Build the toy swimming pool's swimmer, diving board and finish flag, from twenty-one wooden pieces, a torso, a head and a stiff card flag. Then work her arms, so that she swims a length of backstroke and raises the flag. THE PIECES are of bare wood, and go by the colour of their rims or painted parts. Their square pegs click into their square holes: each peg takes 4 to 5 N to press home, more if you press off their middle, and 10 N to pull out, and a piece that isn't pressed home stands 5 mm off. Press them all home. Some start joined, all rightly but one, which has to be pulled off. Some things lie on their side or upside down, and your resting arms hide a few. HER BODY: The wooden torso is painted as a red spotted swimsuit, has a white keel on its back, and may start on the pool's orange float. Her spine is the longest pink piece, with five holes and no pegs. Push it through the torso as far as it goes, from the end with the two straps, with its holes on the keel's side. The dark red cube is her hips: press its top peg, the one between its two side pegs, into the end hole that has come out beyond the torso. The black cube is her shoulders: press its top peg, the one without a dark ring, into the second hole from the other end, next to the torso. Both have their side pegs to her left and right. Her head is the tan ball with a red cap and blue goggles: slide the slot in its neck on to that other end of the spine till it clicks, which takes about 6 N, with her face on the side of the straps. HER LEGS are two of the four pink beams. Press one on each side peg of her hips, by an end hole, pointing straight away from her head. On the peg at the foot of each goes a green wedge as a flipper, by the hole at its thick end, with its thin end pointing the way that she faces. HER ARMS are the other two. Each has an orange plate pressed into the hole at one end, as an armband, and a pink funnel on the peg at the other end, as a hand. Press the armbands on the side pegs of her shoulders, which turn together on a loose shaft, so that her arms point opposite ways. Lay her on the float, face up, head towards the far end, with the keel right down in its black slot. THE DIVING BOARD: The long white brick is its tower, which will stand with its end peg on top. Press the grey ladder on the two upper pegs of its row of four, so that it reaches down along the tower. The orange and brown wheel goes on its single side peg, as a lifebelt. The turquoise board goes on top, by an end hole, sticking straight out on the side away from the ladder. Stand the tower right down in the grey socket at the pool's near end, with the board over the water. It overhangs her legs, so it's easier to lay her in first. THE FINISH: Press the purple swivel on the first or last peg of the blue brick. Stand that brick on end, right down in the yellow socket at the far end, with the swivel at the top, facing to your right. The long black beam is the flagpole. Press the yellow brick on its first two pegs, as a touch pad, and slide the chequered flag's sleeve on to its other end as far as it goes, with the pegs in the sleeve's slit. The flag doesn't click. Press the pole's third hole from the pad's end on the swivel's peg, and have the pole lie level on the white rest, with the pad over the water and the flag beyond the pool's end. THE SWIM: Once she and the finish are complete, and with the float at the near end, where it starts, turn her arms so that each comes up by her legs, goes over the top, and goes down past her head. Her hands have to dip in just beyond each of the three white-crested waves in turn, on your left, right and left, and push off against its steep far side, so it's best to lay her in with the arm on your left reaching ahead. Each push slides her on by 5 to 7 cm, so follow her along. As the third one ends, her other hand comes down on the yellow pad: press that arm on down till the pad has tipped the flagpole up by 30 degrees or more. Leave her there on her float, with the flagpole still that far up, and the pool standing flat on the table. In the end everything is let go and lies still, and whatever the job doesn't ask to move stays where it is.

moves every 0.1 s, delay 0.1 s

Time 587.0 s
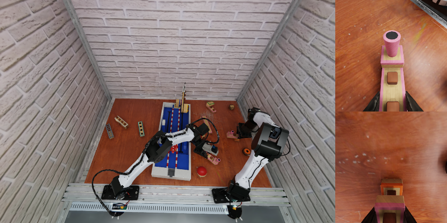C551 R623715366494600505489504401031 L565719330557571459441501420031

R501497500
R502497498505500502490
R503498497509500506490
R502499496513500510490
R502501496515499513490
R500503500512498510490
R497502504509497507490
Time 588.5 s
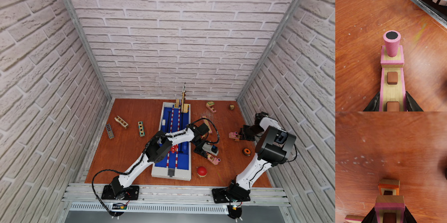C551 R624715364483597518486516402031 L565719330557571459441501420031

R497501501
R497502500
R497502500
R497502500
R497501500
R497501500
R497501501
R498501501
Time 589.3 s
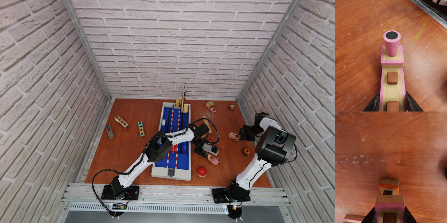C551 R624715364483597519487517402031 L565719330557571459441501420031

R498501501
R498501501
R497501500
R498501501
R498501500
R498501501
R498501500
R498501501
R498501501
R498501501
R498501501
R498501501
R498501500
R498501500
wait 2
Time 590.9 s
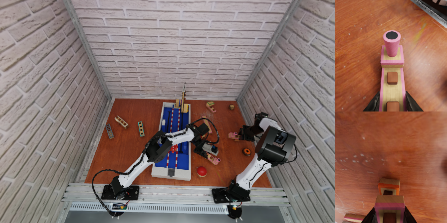C551 R624715364482596520487518402031 L565719330557571459441501420031

hold
R499502501
R499504503500499500490
R498506503
R498507502
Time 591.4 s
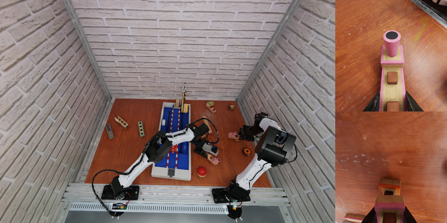C551 R624715364482596521488519403031 L565719330557571459441501420031

R497508502
R497508500
R497508500
R497508500497499501490
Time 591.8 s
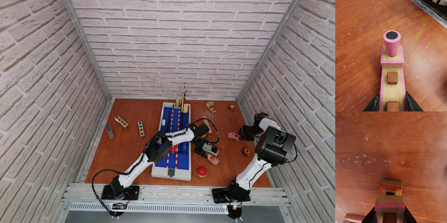C551 R624716365483596521488519403031 L565719330557571459441501420031

R497507500
R497507500
R498507500
R498507500
R498507500
R498507500
R498507500
R499507500
R500506500
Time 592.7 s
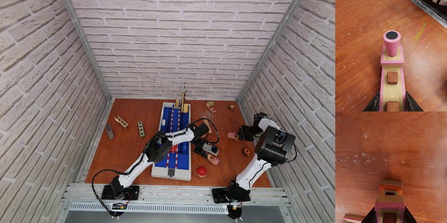C551 R623717365482596520489518402031 L565719330557571459441501420031

R501503501
R500503499
R500503499
R500503499
R500503499
R500503499
R500503499
R500503499
R500503499
R500503499
R500503499
R499503499
R499503499
R499503498
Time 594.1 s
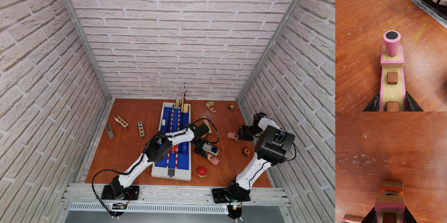C551 R623717365482596520489518402031 L565719330557571459441501420031

R499503498
R499503498
R499504498
R499505497
R499505498
R498505498
R497505499
R496505500
R495505501
R494504503
R494504503
R494505504
R494505504
R493504504
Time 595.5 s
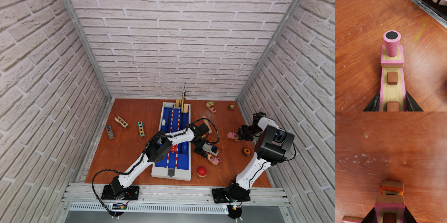C551 R623717365483597519490517402031 L565719330557571459441501420031

R493505505497501500490
R493506505495501497490
R493506505492501495490
R496505503490501492490
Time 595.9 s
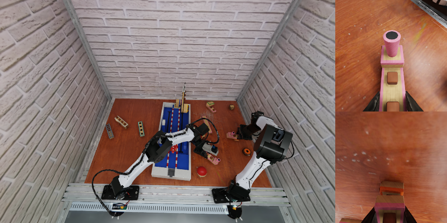C551 R622717366486598514491513401031 L565719330557571459441501420031

R497505502489502492490
R497505500489502491490
R498505499492502494490
R499505498495503496490
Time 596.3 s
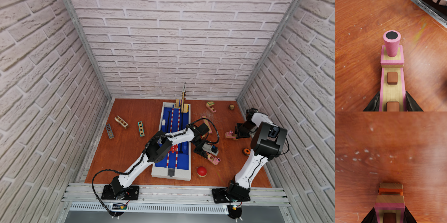C551 R621719368494600504493504400031 L565719330557571459441501420031

R500508494496503499490
R500512490496503500490
R498517487494502501490
R497521485493502502490
R495523484492502502490
R495523484492502502490
R494525483492502502490
R493527481491502503490
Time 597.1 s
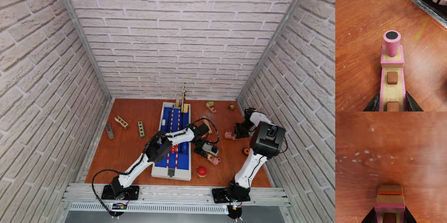C551 R621719368495600503493503400031 L565719330557571459441501420031

R492529480490502503490
R492530478489501504490
R491531477489501504490
R490533477488501505490
R490533477489502505490
R491532477489502505490
R491532477489501505490
R491532477489501504490
R490533477489502505490
R491532477489502505490
R491532478489502505490
R491532477489501505490
R490532477489501505490
R493522484492501503490
R496512492496501502490
R498503496498501501490
R500493501500500500490
R500487500
R500482500
R500482500
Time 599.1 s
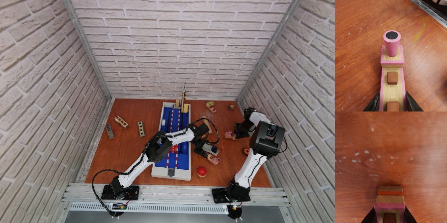C551 R621719368495600502493502400031 L565720330557571459441501420031

R500485500
R500489499
R500490499
R500490500
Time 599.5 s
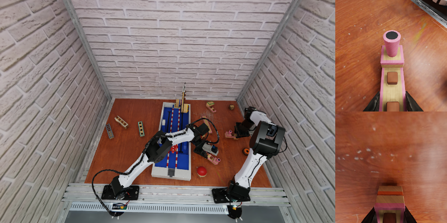C551 R621718368495600501493501400031 L565720330557571459441501420031

R500490500
R500489500
R501490501
R501490501
R501490502
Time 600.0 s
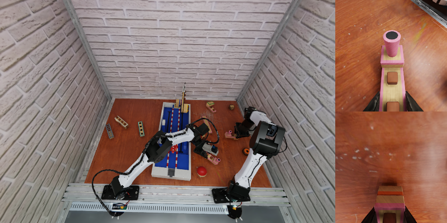C551 R621717367495600501493500400031 L565720330557571459441501420031

R501490502
R501490501
R501490501
R501490502
R501490502
R501490501
R501490502
R501490502
R501490501
R501490502
R501490502
R501490502
R501490502
R501490502
R501491501
R501492501
R501492501
R501492501
R501492501 L500500500500500500521
R501492501 L500500500500500500521
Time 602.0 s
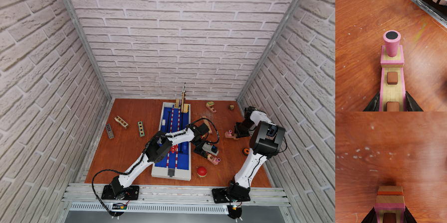C551 R621717367495600500493500400031 L565720330556572459441501420032

R501492501 L500500500500500500519
R501492501 L504489496498501496500
R501493501 L504488497498501496500
R501493501 L504488497498501496500
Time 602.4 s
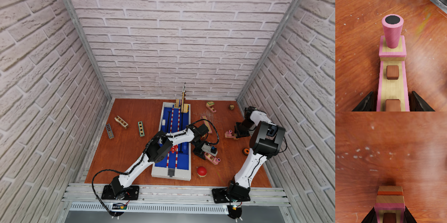C551 R621716368495600501493501400031 L564723331554575461441500419051

R500488500 L500479500498501496500
R499483498501499499490 L496470502498501496500
R496482495501497497490 L492459505498501496500
R493484492502495496490 L489448507498501496500
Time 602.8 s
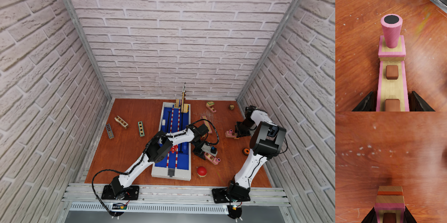C551 R620713367496600502494502400031 L563723331553575460440500420051

R483490480502488492490 L488441509498500496500
R475499467500482488490 L492434510500500493500
R470504461500477485490 L498431508502501491500
R471504465503475482490 L501430506502502489500
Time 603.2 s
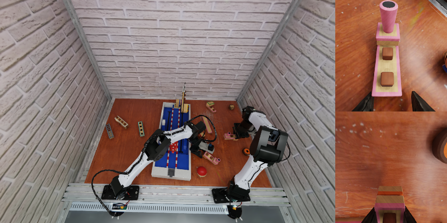C551 R610710357502600501510501401031 L558719333549577459442494419051

R479506474505478483490 L501434506502502489500
R486507480506482484490 L501439506502501489500
R495511490505488487490 L502442504501501489500
R500514494504492490490 L503442503502501489500
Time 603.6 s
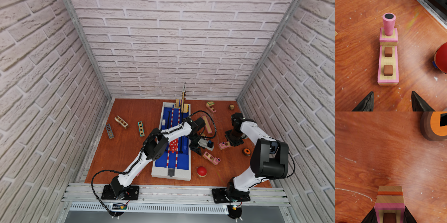C551 R601711348514599507533502406031 L555714335549577459442493419051

R504516500503496493490 L505442503502501488500
R505517502503498494490 L506443503502501488500
R505515503502499495490 L507444503502501488500
R505515503502499496490 L507445503502501488500
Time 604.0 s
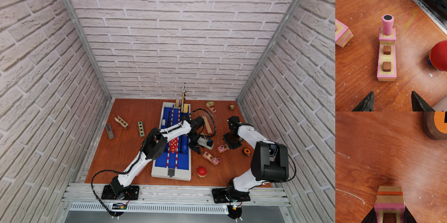C551 R600714347517598509536502407031 L554711336548577459442493419051

R505514502501500497490 L507448502502501488500
R505515501 L506450501502501488500
R505515500 L506451502502501488500
R504516499 L507450502502501488500
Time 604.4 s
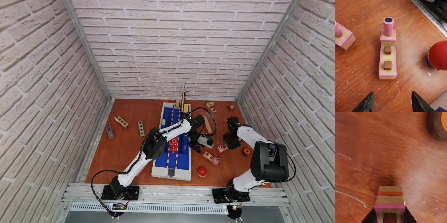C551 R601716348518598511537504407031 L554710336548577458442493419051

R504515498498500497490 L507450502502501487500
R504514497498500497490 L508450501503501487500
R504512497498500497490 L509451501502501487500
R504512497498500497490 L509452500502501488500
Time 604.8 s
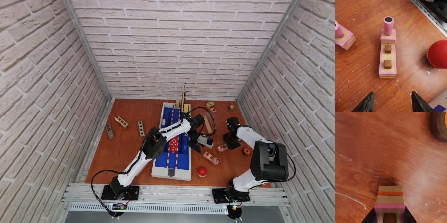C551 R601716348518598512537504407031 L553709337548577459441493419051

R504511497498500498490 L509453500502501488500
R504511497498500498490 L509453500502501488500
R504512497498500498490 L509454501502501488500
R504512497498500498490 L509454501502501487500
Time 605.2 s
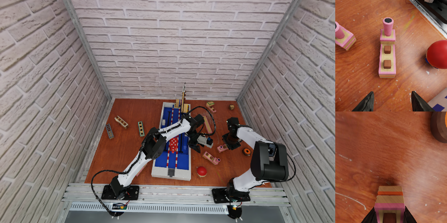C551 R601716348518598512537505407031 L553709337548577458441493419051

R504511497498500498490 L509454501502501487500
R504511497497500498490 L509454501502501487500
R504511497497500498490 L509454501502501488500
R504511497497501498490 L509454500502501488500
R504511497498501498490 L509454500502501488500
R504511497498501498490 L509455500502501488500
R504511497498501498490 L509455501502501488500
R504511497498501498490 L509455501502501488500
R504511497498501498490 L509455500502501488500
R504509497498501498490 L510455500502501487500
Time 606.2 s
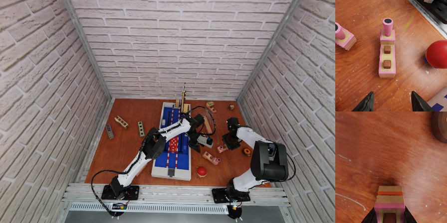C551 R601718348518598511537504407031 L553708337548577458441493419051

R503506498 L509455501502501488500
R502502500 L509456500502501488500
R502501500 L509455500502501488500
R502501499 L510456501502501488500
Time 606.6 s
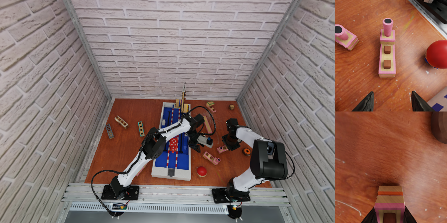C551 R601719348519598510537502407031 L553708337548577458441493419051

R501501499 L509456501502501488500
R501501499 L509455501502501488500
R501501499 L509456500502501488500
R501501499 L509456500502501488500
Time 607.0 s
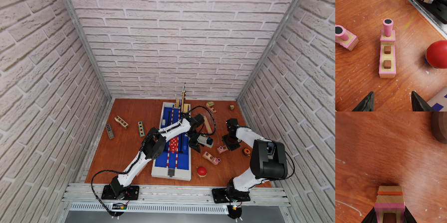C551 R601719348519598510537502407031 L553708337548577458441493419051

R501501499 L509456500502501488500
L509456500502501488500
L509456500502501488500
L509458500502501488500
L508465500501501490500
L505479499500500493500
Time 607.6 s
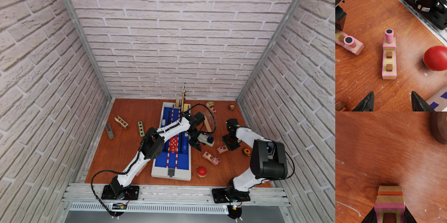C551 R602719347520598510537502407031 L555699337553574460440500420051

L503493499499500497500
hold
hold
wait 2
R500500500500500500522
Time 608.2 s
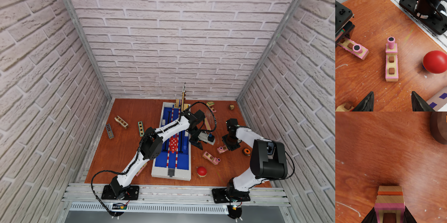C551 R602719347520598510537502407031 L555697337555573460440501420051

R500500500500500500522
R500500500500500500519
hold
hold
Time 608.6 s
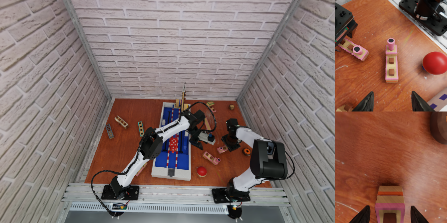C551 R602719348520598510537502407051 L556697337555573459440501420051

hold
R498484499
R496468498
R495458500501499500500
R494452504503498499500
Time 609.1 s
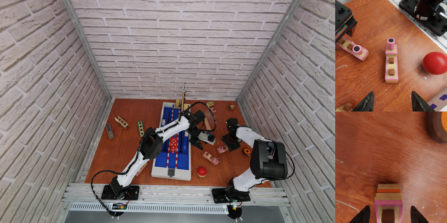C551 R601715347520598508536501407051 L556698337555573459440501420051

R495457506504495499500
R496464507503494499500
R496464519506486498500
R495459533511478496500
